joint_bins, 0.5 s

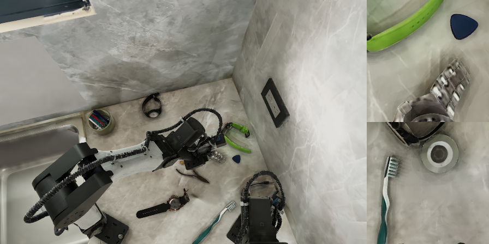R joints 26 61 50 -70 8 35, 175 -171 137, 22 -5 -97, -17 -99 1, 37. L joints -25 99 48 -4 15 20, 342 21 43, 39 -47 -79, -77 -64 1, 36. Camera 109 -14 864, 34 17 -93, 45 -89 0

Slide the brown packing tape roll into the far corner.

128 128 128 128 128 128 104 128 128 128 128 128 127 163
